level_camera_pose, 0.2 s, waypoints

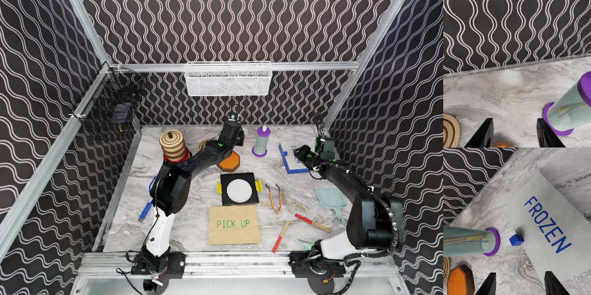R 355 742 548, -12 66 74, 74 56 -38, 44. L 62 698 650, 27 46 85, 96 -10 -26, 42. Camera 879, -1 78 62, 100 1 0
R589685387488566574574556462044 L516674412527546585596490474042

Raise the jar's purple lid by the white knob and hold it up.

R587685388477572566563563454034 L526672410542536584591491459042
